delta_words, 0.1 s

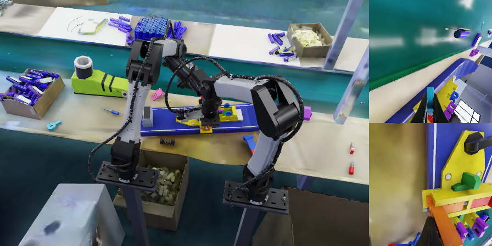R 84 893 803, -1 97 25, -6 -25 97, 0. L 66 917 1012, 69 69 -21, 72 -70 4, 9. Camera 970, 0 74 67, 100 0 0

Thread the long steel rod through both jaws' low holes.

R right 0 tipaway 0 L right 1 up 1 near 20 tipnear 1 cw 1 close 9
